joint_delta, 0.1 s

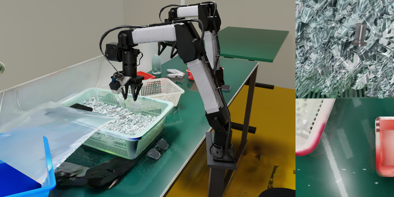R joints -48 103 95 -88 -32 -99, 274 -397 189, 35 42 -84, 77 -64 -1, 91. L joints -20 117 108 -82 -3 -87, 367 109 135, 0 7 -100, 93 -38 -2, 41. Camera 127 1165 586, 14 -91 -39, -99 -16 0

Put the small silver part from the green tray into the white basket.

R500500501500500500501 L500503500502494501499
